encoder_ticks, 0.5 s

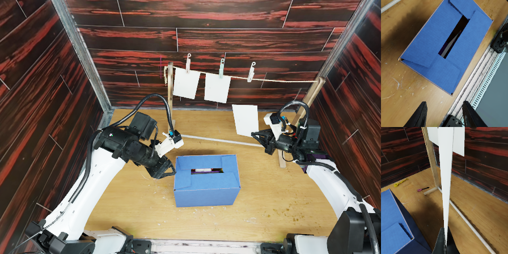R joints 0 78 56 -8 -54 -17, 372 -183 265, 54 79 -29, 79 -59 -14, 2. L joints -23 76 88 -81 26 21, 210 133 281, 11 -52 -85, -78 -57 26, 46. Camera -101 53 893, 63 2 -78, 3 -100 0
2052,2932,2688,1962,1436,1860,2,1785,2907,3044,1122,2344,2286,46

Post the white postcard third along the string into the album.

2117,2783,2694,1696,1543,1817,0,1766,2922,3103,1139,2375,2388,47
